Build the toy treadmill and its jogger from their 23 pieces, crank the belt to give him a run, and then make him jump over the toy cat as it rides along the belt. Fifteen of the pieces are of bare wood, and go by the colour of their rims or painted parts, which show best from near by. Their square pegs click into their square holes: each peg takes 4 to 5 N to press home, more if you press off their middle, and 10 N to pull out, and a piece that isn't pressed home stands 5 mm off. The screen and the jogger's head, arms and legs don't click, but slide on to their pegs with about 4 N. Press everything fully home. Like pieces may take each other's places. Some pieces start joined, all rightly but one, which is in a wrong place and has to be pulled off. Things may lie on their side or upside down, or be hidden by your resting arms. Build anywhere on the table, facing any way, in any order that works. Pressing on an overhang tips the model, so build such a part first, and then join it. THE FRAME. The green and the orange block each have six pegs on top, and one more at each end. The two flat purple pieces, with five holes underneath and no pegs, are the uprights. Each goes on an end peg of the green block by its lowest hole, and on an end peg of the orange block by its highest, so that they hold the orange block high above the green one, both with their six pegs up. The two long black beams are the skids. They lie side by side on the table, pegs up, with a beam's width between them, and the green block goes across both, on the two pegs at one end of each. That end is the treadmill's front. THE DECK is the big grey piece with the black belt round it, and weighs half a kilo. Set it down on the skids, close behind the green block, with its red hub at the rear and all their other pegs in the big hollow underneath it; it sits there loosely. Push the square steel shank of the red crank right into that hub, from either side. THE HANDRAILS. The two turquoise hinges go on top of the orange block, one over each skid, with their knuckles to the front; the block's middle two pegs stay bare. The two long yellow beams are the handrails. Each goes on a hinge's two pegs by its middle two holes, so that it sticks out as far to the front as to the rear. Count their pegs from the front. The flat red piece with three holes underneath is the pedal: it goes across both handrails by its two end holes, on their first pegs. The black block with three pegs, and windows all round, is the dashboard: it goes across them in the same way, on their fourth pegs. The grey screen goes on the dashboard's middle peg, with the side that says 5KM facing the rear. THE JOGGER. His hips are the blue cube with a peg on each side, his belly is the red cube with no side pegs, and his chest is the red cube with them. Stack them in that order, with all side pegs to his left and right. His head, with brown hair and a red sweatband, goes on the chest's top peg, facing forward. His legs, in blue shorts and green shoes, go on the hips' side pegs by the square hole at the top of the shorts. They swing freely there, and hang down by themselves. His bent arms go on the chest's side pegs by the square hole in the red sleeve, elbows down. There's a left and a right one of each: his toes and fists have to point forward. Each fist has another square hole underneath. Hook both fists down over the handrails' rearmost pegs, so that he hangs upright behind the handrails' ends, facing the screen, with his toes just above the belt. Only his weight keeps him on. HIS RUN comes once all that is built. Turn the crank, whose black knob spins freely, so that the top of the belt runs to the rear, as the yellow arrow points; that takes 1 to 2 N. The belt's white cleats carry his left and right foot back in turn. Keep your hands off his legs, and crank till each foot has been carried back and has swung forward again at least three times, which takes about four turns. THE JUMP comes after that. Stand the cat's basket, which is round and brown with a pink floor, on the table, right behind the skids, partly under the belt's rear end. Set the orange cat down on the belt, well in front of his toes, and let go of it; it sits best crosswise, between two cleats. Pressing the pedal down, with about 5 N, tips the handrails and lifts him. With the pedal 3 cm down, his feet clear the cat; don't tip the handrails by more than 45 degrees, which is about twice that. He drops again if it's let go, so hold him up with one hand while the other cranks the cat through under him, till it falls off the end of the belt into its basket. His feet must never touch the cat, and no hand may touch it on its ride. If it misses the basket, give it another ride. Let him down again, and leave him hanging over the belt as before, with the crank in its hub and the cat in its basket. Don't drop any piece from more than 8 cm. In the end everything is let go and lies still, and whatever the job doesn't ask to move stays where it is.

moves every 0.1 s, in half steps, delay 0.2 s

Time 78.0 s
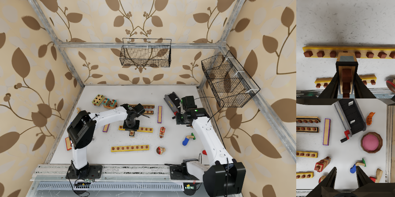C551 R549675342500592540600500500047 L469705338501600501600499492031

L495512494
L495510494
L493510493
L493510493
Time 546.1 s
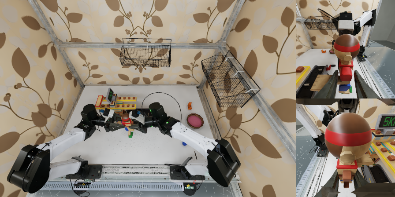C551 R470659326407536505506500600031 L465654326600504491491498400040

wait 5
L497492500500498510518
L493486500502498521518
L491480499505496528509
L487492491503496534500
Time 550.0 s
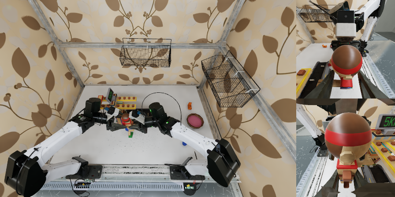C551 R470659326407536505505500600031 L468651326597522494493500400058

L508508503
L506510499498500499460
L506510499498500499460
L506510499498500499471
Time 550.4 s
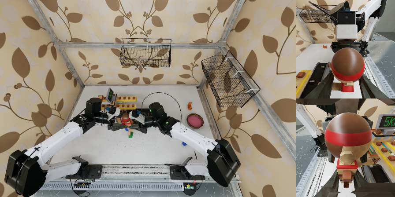C551 R470659326407536505505500600031 L469650327597522494494500400048

L504508501500500500479
L504508501500500500479
L504508501500500500479
L504508501
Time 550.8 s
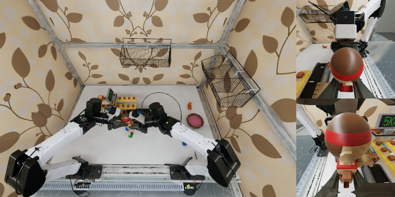C551 R470659326407536505506500600031 L469651326597522494494500400031

L504508501
L504508501
L504508501
L504508501
L504506501
L503506500
L503506500
L503506500
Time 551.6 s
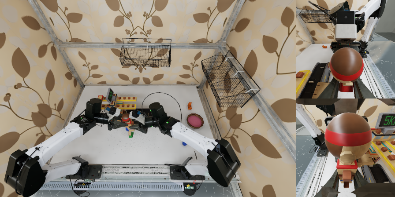C551 R470660326407536505506500600031 L469651326598521494494500400031

L503506500
L503506500
L503506500
L502504501
R498496499502500501518 L502504501
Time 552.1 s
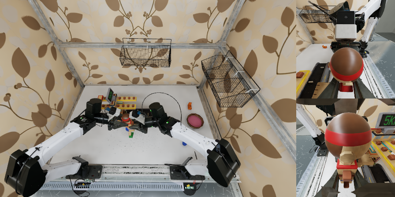C551 R470660326407537505506500600031 L469651326598521494494500400031

R498496499502500501518 L502504501
R498496499502500501515 L502504501
R501504498 L500494500
R504510498 L500490497
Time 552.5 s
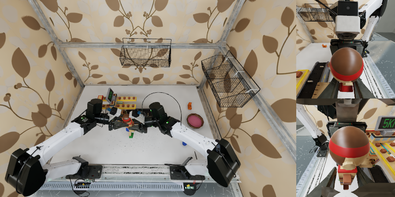C551 R469658326406534505505499600047 L470653327597523494495498400031

R504510498496502495500 L500488497
R504510498496502495500 L498488496
R504510498496502495500 L498488496
R504510498496502495500 L498488496
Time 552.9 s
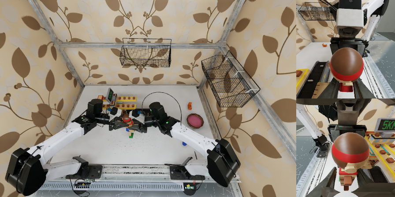C551 R469658326406534505505499600047 L470653327597523495495498400031

R504510498496502495500 L498488496
R503510500 L498488496
R503508500 L498488496
R502504501 L498488496
R502504501 L498488496
R500502503 L499488494
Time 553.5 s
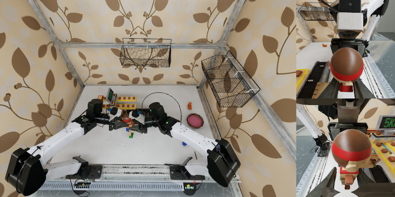C551 R469659326406535504505500600047 L470653327597523495495499400031

R502502504 L501488496
R502502504 L501488496
R502502504 L500488497
R502502504 L500488497
R502502504 L501488496
R502502504 L501488496
L501490496
L500490497
L500488497
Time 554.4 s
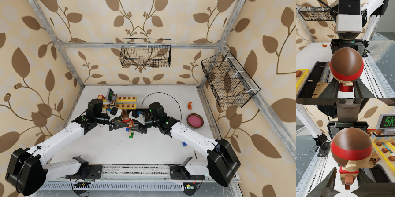C551 R470659326407536505505500600047 L470653327597523495495499400031

L500488497
L500488497
L500490497
L501490496
L501488496
L501488496
L500490497
R526488499 L500490497
R551478497 L500488497
R574474496 L500488497
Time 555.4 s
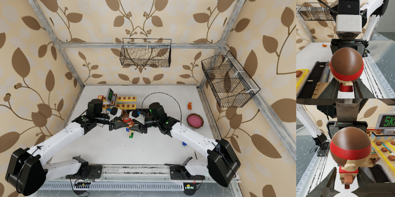C551 R470659326407536505506500600047 L470653327597523495495499400031

R585476492501498498500 L500488497
R575526495507500480500 L500490497
R564568499512504462500 L501488496
R569610503520506441500 L501488496
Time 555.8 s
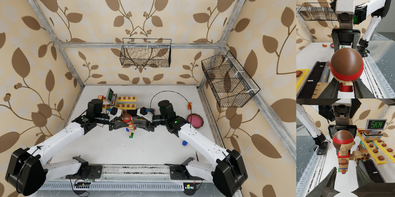C551 R483654328408536512511496599047 L470653327597523495495499400031

R583636510526512425500 L501490496
R603646504529508415500 L500490497
R618650500527504406500 L500490497
R627640490522496403500 L500488497
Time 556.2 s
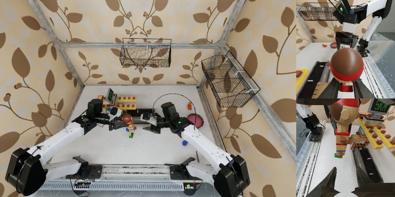C551 R493668328422559521512481597047 L470653327597523495495499400031

R636630481519490401500 L501490496
R643614472515482400508 L500490497
R648602465510476399508 L500490497
R648586461505470400500 L500488497
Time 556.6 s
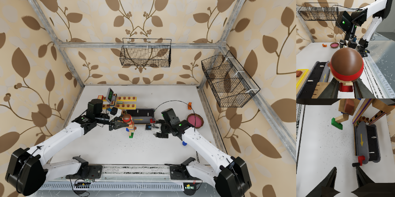C551 R510686327455584529497466594051 L470653327597523495495499400031

R650574455499466401500 L501488496
R649558449492462404500 L501490496
R649546446488460403500 L500490497
R647534445482458404500 L500490497
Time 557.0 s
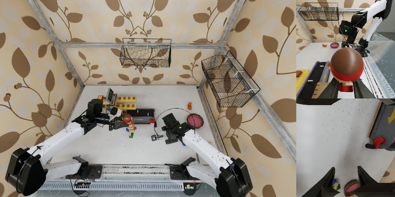C551 R530695323491595530469469590055 L470653327597523495495499400031

R647526445477456405500 L500490497
R625538459477464425500 L501488496
R606554472479474443500 L501490496
R570544481484482464500 L500490497
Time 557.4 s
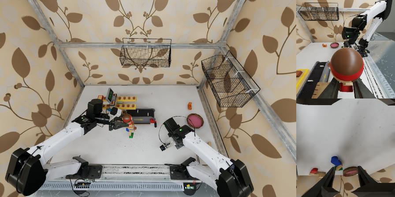C551 R548699318524593527445490583055 L470653327597523495495499400031

R539526491489486477500 L500490497
R517510497492490487500 L500488497
R513510492493494490500 L501490496
R515510486490496490500 L500488497
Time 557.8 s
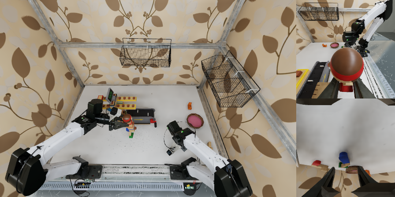C551 R554703317533591526439499579055 L470653327597523495495499400031

R514510483490496490500 L500490497
R516510482490498490500 L500490497
R516510482490498490500 L501488496
R516510482490498490500 L501490496
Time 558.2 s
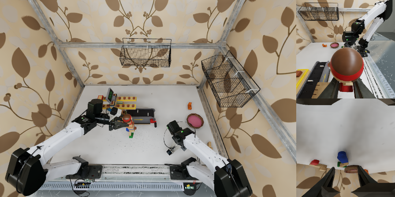C551 R554703318533590527439499579055 L470653327597523495495499400031

R516510482490498490500 L501490496
R516510482489498492500 L500490497
R516512482489498492500 L500490497
R514512480489498492500 L500490497
R513510482489498492500 L500490497
R514512480489498492500 L500490497
R514512480489498492500 L501490496
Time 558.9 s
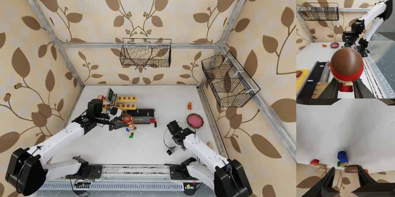C551 R555703318533590527438499579055 L470653327597523494495499400031

R514512480489498492500 L501490496
R514510480489498492500 L500490497
R514510480489498492500 L500490497
R513510482489500492500 L500490497
R513510482490500493500 L500490497
R513510482490500493500 L500490497
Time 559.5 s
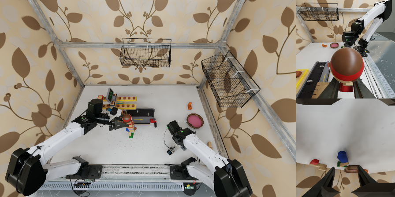C551 R555703318533590527438500578055 L470653327597523494494499400031

R513510482490500493500 L500490497
R513510482490500493500 L500490497
R513508482490500493500 L500490497
R513508482490500493500 L500490497
R513508482490500493500 L500490497
R513508482490500493500 L500490497
R513508482490500493500 L501490498
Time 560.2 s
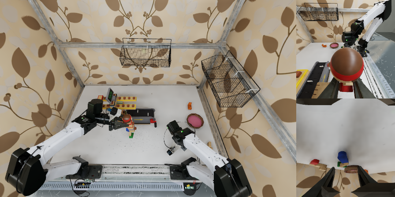C551 R555703318534590527438500578055 L470653326597523494494499400031

R512508484492500494500 L501492498
R509506487493500495500 L501490498
R506504492 L498490499
R502502497 L498492499
